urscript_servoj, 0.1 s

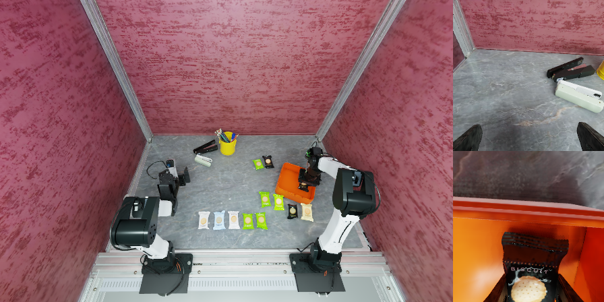R joints -8 110 72 -43 2 13, 372 -362 26, 14 -7 -99, -35 -94 2, 42. L joints 0 89 21 52 -2 -4, 397 314 115, 96 5 -28, 7 -100 5, 92. Camera -131 74 893, 64 -1 -77, -1 -100 1
servoj([-0.1312, 1.9264, 1.2504, -0.7479, 0.0431, 0.2277]) # right
rq_move(140) # right
servoj([0.0049, 1.5553, 0.3676, 0.9083, -0.0416, -0.0679]) # left
rq_move(1) # left

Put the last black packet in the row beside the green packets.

servoj([-0.1046, 1.7335, 1.3195, -0.9290, 0.0561, 0.2523]) # right
rq_move(145) # right
rq_move(0) # left
